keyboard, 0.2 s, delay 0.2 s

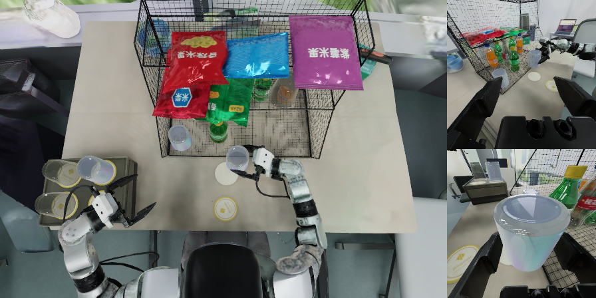R 36 755 173, -93 26 26, 27 1 96, 69. L -207 633 63, 78 24 58, 59 2 -81, 81. Camera 843, -1 96 26, 100 1 0

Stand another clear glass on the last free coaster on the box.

R> a12 f2 s14 q2 x11 L> d25 f14 w3 e5
